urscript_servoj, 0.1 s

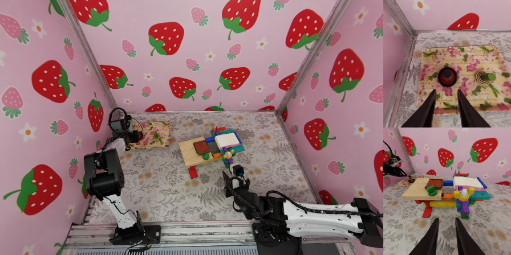R joints 76 54 27 0 56 23, 198 -90 202, 92 28 -26, 29 -96 0, 32. L joints 14 108 69 -6 9 10, 491 399 100, 72 1 -69, 0 -100 -1, 39. Camera -107 71 893, 63 -1 -78, -2 -100 0
servoj([1.3259, 0.9392, 0.4635, -0.0044, 0.9701, 0.3998]) # right
rq_move(170) # right
servoj([0.2401, 1.8852, 1.2047, -0.1003, 0.1624, 0.1734]) # left
rq_move(149) # left

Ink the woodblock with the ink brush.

rq_move(168) # right
servoj([0.2276, 1.9543, 1.2453, -0.0701, 0.1506, 0.1652]) # left
rq_move(148) # left
